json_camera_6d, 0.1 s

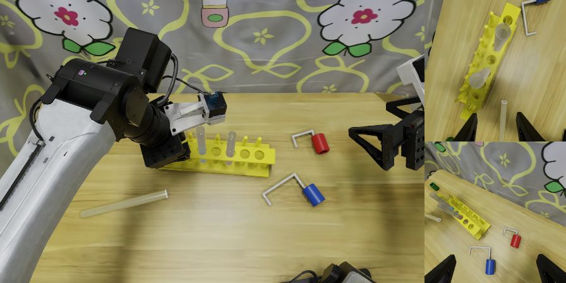R 262 -34 494, -52 -28 81, 81 -46 37, 95. L -58 6 557, 33 26 91, 32 88 -37, 47. Camera 712, 0 -39 -92
{"right": {"position": [0.262, -0.034, 0.494], "rotation": [-0.268, -0.846, -0.460, 0.811, -0.456, 0.366], "gripper": 0.095}, "left": {"position": [-0.058, 0.006, 0.557], "rotation": [0.890, -0.407, -0.206, 0.315, 0.876, -0.366], "gripper": 0.047}}

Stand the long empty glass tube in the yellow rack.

{"right": {"position": [0.262, -0.034, 0.494], "rotation": [-0.267, -0.847, -0.459, 0.812, -0.455, 0.367], "gripper": 0.095}, "left": {"position": [-0.080, 0.050, 0.552], "rotation": [0.936, -0.344, -0.073, 0.297, 0.884, -0.361], "gripper": 0.048}}
